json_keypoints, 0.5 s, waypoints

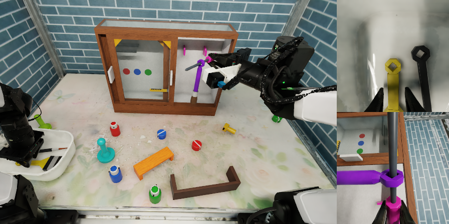R 354 -141 301, 70 71 -1, 3 -2 100, 18. L 180 419 21, -6 21 -97, 100 -2 -7, 33. Camera -118 -12 522, 74 -2 -68, 1 -100 3
{"right": {"points": [269.4, -227.0, 301.4, 353.0, -141.1, 281.7, 354.2, -141.9, 319.3]}, "left": {"points": [188.1, 393.5, 138.2, 206.8, 418.7, 19.4, 154.2, 419.5, 23.0]}}

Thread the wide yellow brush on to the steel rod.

{"right": {"points": [269.5, -227.0, 301.6, 353.2, -141.2, 288.9, 354.0, -141.7, 312.7]}, "left": {"points": [185.5, 393.0, 136.6, 188.4, 417.9, 18.9, 168.5, 418.4, 20.2]}}
